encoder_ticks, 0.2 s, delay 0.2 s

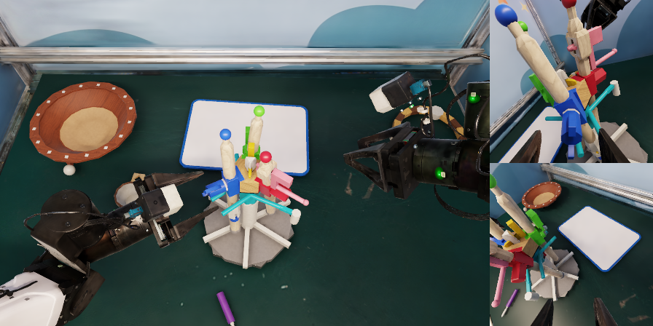R joints 7 67 64 -39 -36 -18, 310 -170 262, 52 65 -56, 70 -70 -16, 37. L joints -24 74 19 55 40 22, 270 70 208, 45 -89 0, -83 -42 -37, 58. Camera 4 10 703, 54 -1 -84, -1 -100 1
2123,2815,2772,1602,1639,1846,37,1778,2889,2268,2675,2498,2293,58

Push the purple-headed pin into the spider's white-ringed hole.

2211,2723,2741,1473,1702,1965,37,1835,2794,2261,2541,2573,2291,58
